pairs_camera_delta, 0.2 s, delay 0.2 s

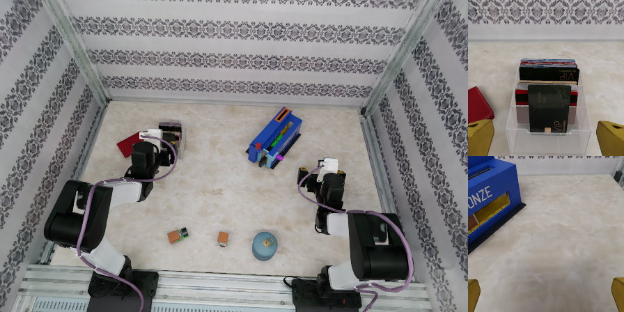R 295 52 992, 11 -56 82, 99 8 -8, 93. L -260 -42 1013, 6 -57 82, 100 5 -4, 73. Camera 954, 1 -53 -85

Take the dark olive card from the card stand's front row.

L: position x=+1 y=-5 z=+9 rotation rx=+0.1 ry=+0.1 rz=+0.1 grip=-1
